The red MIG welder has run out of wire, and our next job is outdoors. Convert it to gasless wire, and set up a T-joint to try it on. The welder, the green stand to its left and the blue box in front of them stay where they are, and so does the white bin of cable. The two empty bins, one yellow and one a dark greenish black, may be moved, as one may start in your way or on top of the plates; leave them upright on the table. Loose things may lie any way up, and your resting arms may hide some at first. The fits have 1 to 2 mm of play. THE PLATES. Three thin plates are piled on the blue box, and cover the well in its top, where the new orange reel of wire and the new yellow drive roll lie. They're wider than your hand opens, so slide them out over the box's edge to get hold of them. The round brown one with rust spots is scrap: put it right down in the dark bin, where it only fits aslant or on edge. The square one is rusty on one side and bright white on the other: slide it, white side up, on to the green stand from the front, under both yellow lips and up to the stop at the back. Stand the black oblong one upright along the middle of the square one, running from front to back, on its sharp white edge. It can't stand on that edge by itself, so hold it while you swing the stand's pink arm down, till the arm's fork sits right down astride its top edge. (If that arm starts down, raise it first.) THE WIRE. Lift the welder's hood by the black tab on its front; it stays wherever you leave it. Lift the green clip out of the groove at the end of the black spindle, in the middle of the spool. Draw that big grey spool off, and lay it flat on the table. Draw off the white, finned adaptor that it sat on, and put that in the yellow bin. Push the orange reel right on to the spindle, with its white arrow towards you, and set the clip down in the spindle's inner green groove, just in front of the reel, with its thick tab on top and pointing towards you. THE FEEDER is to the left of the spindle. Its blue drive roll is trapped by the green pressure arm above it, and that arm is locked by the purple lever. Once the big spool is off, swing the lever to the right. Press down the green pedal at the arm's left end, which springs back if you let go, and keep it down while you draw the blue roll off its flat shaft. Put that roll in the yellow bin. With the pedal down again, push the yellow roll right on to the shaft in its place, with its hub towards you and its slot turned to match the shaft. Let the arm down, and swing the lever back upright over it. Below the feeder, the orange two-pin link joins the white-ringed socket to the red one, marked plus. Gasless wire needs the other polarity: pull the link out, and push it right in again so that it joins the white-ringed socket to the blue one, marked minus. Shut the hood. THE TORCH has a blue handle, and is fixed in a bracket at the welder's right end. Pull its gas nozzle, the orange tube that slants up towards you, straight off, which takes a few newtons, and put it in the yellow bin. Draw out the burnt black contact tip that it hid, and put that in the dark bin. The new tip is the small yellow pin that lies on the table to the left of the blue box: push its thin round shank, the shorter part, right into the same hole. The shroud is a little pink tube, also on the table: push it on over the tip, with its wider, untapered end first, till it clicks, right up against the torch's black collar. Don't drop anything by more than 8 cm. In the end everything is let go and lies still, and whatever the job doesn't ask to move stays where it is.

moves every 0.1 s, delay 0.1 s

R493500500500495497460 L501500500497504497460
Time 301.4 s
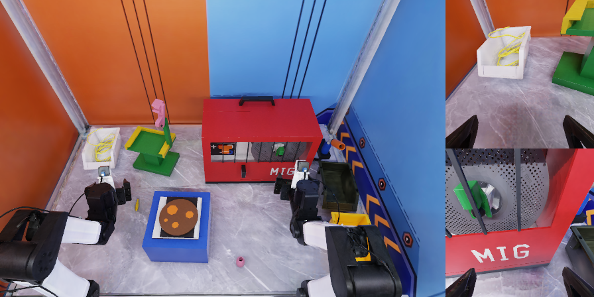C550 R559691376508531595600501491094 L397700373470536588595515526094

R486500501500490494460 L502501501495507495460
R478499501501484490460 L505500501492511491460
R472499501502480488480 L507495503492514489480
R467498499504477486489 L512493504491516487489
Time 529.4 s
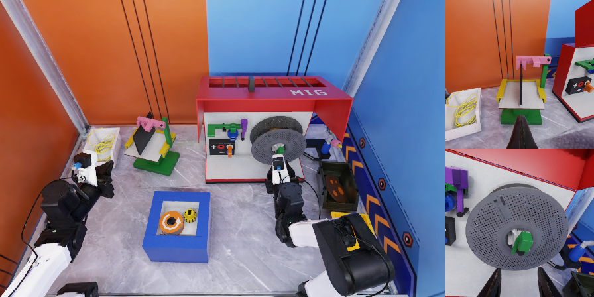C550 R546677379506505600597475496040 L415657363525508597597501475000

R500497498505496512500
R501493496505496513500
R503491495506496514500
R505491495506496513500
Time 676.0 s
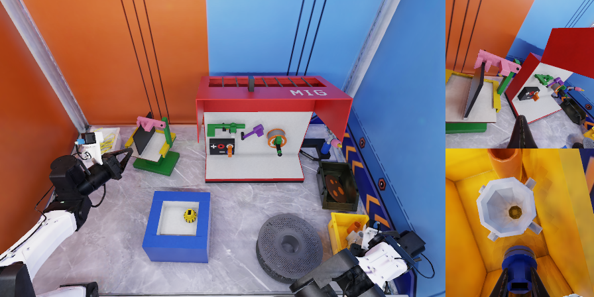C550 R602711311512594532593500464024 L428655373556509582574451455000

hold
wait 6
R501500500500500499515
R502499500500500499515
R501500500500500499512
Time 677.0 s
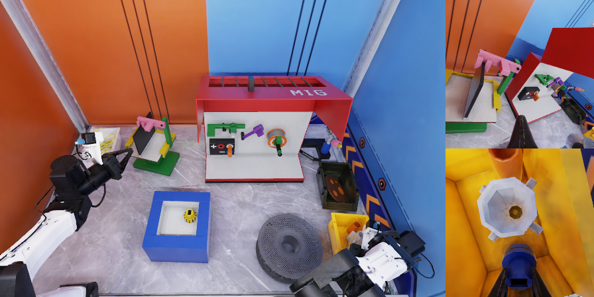C550 R602711311512594532593500464031 L428655373556509582574451455000

R502500500
R501500499
R501500499
R501488497
R500477495
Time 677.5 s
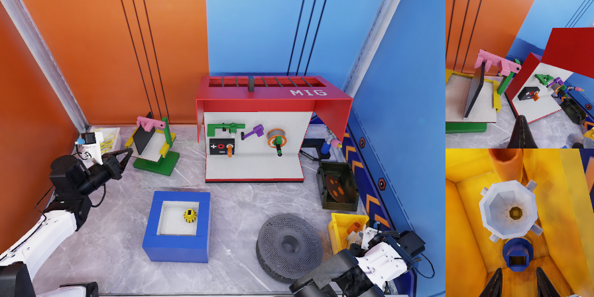C550 R602711311513594532593500464038 L428655373556509582574451455000

R499466493
R498460493
R491458494498498501500
R484458497497495503500
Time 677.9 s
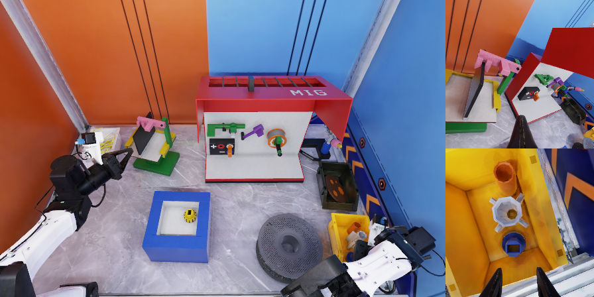C550 R603701311516593533593497464038 L428655373556509582574451455000

R475454504495488502500
R467452511493482502500
R460456515492477502500
R458461514492477502500
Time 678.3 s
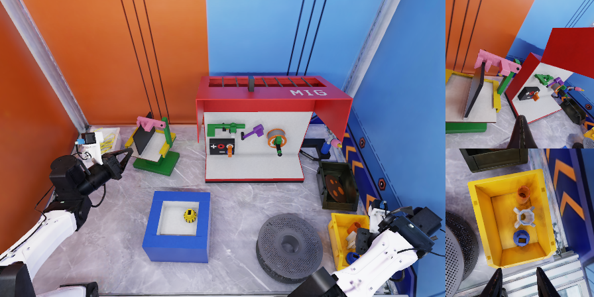C550 R599687313515593533596494474038 L428655373556509582574451455000

R458470513492477503500
R459474513492478503500
R460478513493479502500
R462480513494480502500
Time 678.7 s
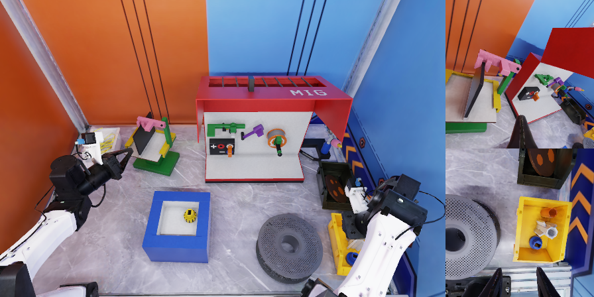C550 R584673322505595532599492507038 L428655373556509582574451455000

R473487507495487501500
R474489507495488501500
R471489509496486501500
R475489509497488501500
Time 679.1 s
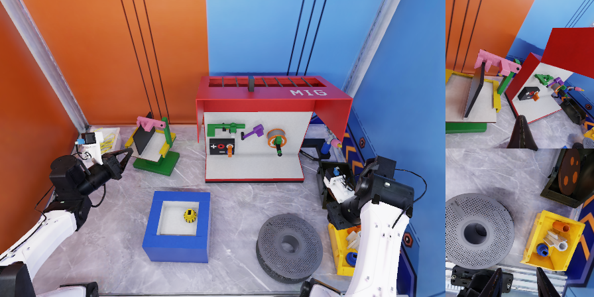C550 R575669326500596529597493525038 L428655373556509582574451455000

R472489510497487501500
R469489511497486501500
R472491510497488500500
R470492510497487500500
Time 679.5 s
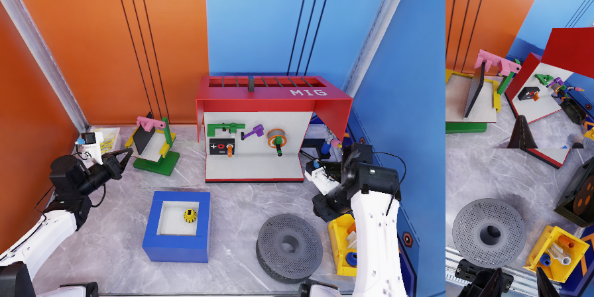C550 R563665331493596527589493545038 L428655373556509582574451455000

R468492508497487500500
R471492508497488500500
R467493508497487500500
R465494507497487500500
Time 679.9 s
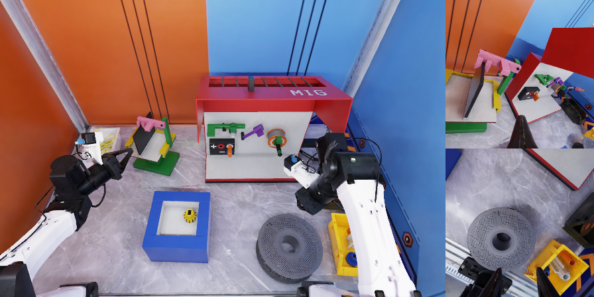C550 R552662334489597524580494560038 L428655373556509582574451455000

R466495507497487500500
R463496505497487500500
R462497505497487499500
R460497504497486499500
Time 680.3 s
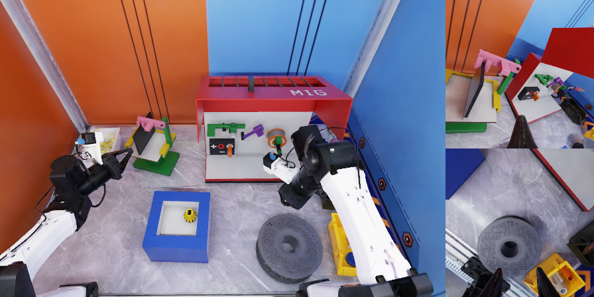C550 R542661336486597520570495571038 L428655373556509582574451455000

R459498503497486499500
R460500502497487499500
R458501501497487498500
R472501501498492498500
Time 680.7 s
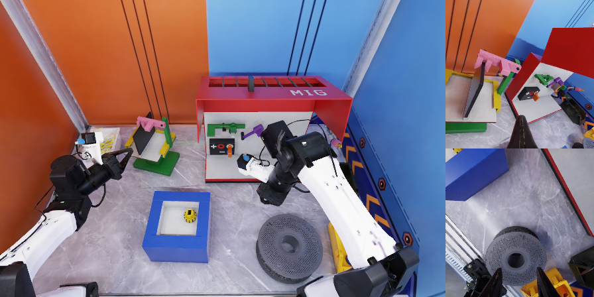C550 R526661337483597515553496585038 L428655373556509582574451455000

R472501500498493498500
R469502499498492498500
R461502499498489498500
R469504498498491498500
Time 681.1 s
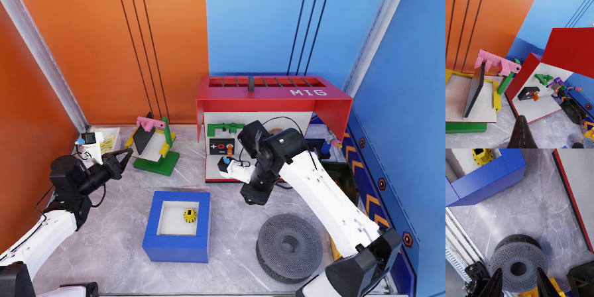C550 R515661336483598512543497590038 L428655373556509582574451455000

R471506498498492497500
R469506498499492497500
R460507499499490497500
R469507498498492498500
